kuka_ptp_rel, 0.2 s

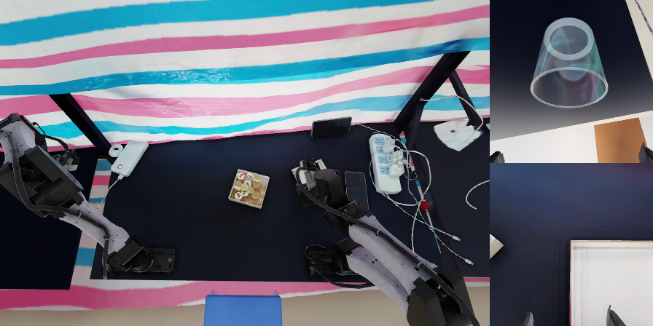R joints 26 49 18 -14 4 3, 238 -204 68, 67 26 -69, 37 -93 2, 49. L joints 45 114 95 -81 -28 73, 182 610 116, -44 24 -87, -50 -87 1, 91. Camera -119 -19 898, 46 1 -89, 1 -100 -1

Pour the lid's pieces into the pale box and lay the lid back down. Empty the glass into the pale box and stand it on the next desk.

R: PTP_REL {A1 5.92, A2 -6.39, A3 4.81, A4 -11.99, A5 4.09, A6 4.00}
R: GRIP(50.5)
L: PTP_REL {A1 0.00, A2 0.07, A3 0.00, A4 0.00, A5 0.00, A6 0.00}
L: GRIP(91.7)
